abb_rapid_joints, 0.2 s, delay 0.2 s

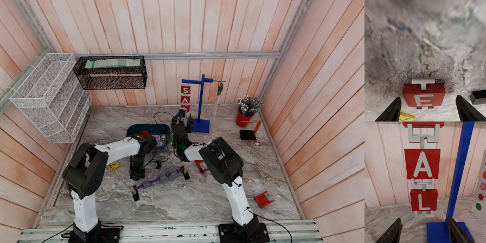R joints 36 125 71 55 47 0, 519 -80 176, 98 -19 -1, -19 -98 0, 60. L joints -32 113 73 -59 -11 49, 280 171 21, -5 26 -96, -99 -14 1, 71. Camera -114 -51 893, 64 -2 -77, -3 -100 0
T_ROB_R: MoveAbsJ [36.1,125.5,70.6,54.8,47.0,0.2], vmax, fine, tool0;
T_ROB_R: g_MoveTo 59.6;
T_ROB_L: MoveAbsJ [-31.8,113.5,72.8,-59.3,-11.4,49.2], vmax, fine, tool0;
T_ROB_L: g_MoveTo 71.2;

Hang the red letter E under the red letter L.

T_ROB_R: g_MoveTo 60.2;
T_ROB_L: MoveAbsJ [-31.4,114.4,72.7,-58.0,-11.6,49.8], vmax, fine, tool0;
T_ROB_L: g_MoveTo 72.1;
